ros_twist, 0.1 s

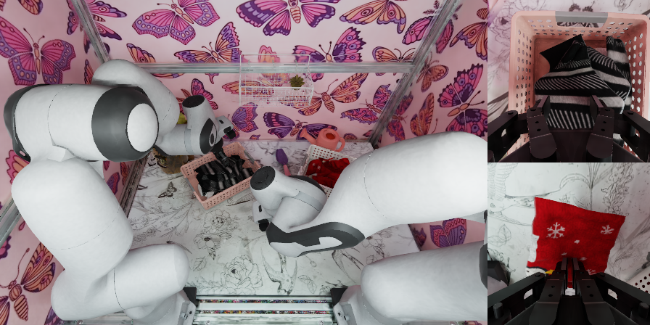R 223 -110 119, 4 -40 -92, 100 6 2, 5. L 515 159 125, 13 -18 -98, -82 -57 0, 50. Camera -136 61 890, 64 1 -77, 1 -100 0

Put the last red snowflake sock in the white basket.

right_twist: {linear: {x: 0.070, y: -0.030, z: 0.123}, angular: {x: 0.04, y: 0.02, z: -0.11}}
right_gripper: {position: 0.000}
left_twist: {linear: {x: 0.000, y: 0.000, z: 0.000}, angular: {x: 0.00, y: 0.00, z: 0.00}}
left_gripper: {position: 0.050}
